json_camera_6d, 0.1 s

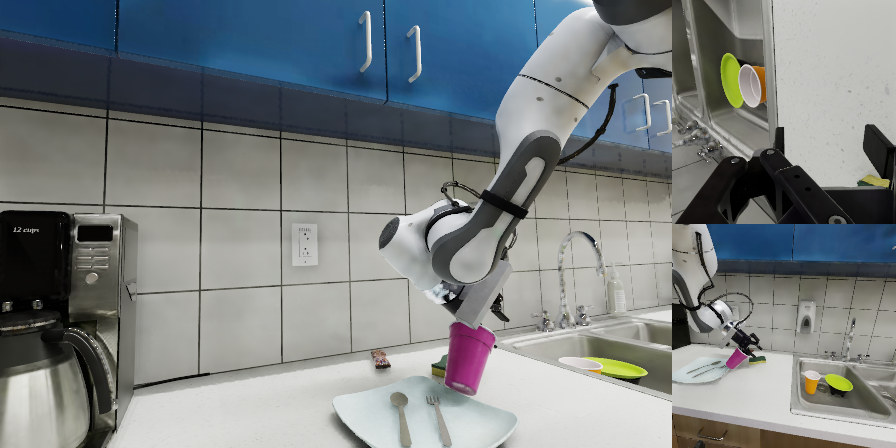R 349 232 716, 73 63 26, -56 77 -29, 62. Camera 417, -2 -100 8
{"arm": {"position": [0.349, 0.232, 0.716], "rotation": [0.383, -0.071, -0.921, -0.563, 0.773, -0.293], "gripper": 0.062}}

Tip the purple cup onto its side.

{"arm": {"position": [0.357, 0.218, 0.724], "rotation": [0.208, -0.111, -0.972, -0.692, 0.686, -0.226], "gripper": 0.062}}
